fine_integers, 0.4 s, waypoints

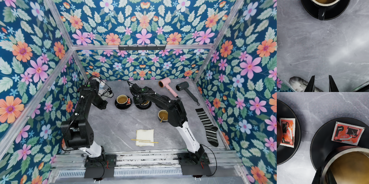R 422 48 78, 37 9 -93, 22 -98 0, 11. L 317 308 173, 16 -12 -98, -61 -79 0, 21. Camera -126 67 876, 64 -2 -77, -2 -100 0
42199,4828,7832,-30212,-3312,-5910,1091,31706,30802,17331,28971,-9845,2907,2083

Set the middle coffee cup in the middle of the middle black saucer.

43765,4657,9043,-30096,-2713,-7285,0,31716,30788,17348,28970,-9845,2909,2190
